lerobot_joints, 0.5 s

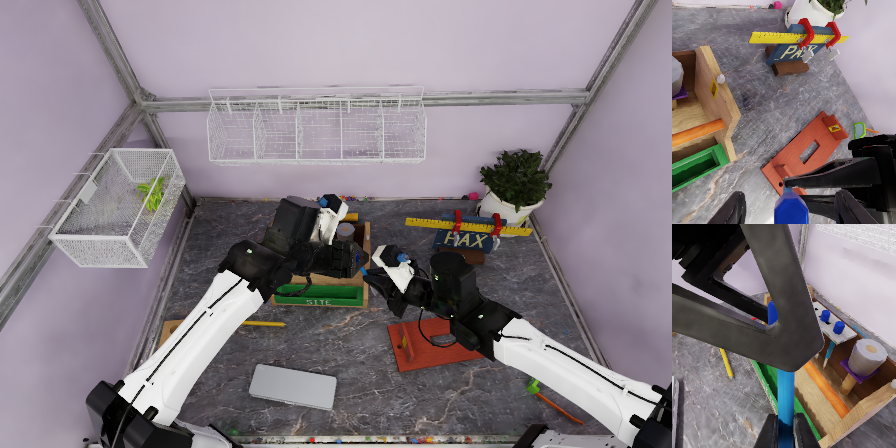R joints 37 78 53 5 -21 -10, 312 0 245, 50 80 -32, 86 -52 5, 9. L joints -31 85 89 -44 22 -21, 327 38 297, 41 -68 -61, -47 -73 50, 51. Camera -60 60 872, 64 1 -77, 0 -100 -2
{"right_j1.pos": 37.0, "right_j2.pos": 78.1, "right_j3.pos": 53.4, "right_j4.pos": 4.6, "right_j5.pos": -21.1, "right_j6.pos": -9.8, "right_grip.pos": 10, "left_j1.pos": -30.8, "left_j2.pos": 85.4, "left_j3.pos": 88.7, "left_j4.pos": -44.2, "left_j5.pos": 21.5, "left_j6.pos": -20.7, "left_grip.pos": 57}

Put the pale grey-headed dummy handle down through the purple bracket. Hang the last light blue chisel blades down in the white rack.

{"right_j1.pos": 37.0, "right_j2.pos": 78.1, "right_j3.pos": 53.2, "right_j4.pos": 4.7, "right_j5.pos": -21.1, "right_j6.pos": -9.8, "right_grip.pos": 0, "left_j1.pos": -30.8, "left_j2.pos": 85.4, "left_j3.pos": 88.7, "left_j4.pos": -44.2, "left_j5.pos": 21.4, "left_j6.pos": -20.8, "left_grip.pos": 0}
